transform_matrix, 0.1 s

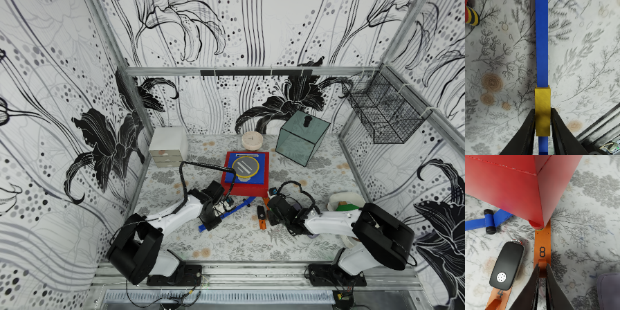R 252 -95 29, 59 18 -79, 31 -95 1, 12. L 189 175 51, 7 -10 -99, -82 -58 0, 20. Camera -137 80 901, 63 1 -77, 0 -100 -1
right matrix: 0.747 0.310 0.588 0.252 0.253 -0.950 0.181 -0.095 0.615 0.013 -0.789 0.029; gripper: 0.012
left matrix: 0.575 -0.815 0.067 0.189 -0.809 -0.579 -0.101 0.175 0.122 0.004 -0.993 0.051; gripper: 0.020

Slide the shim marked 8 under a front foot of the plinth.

right matrix: 0.745 0.327 0.582 0.252 0.266 -0.945 0.191 -0.091 0.612 0.012 -0.791 0.030; gripper: 0.000
left matrix: 0.565 -0.822 -0.065 0.175 -0.823 -0.568 0.024 0.185 -0.057 0.039 -0.998 0.034; gripper: 0.004
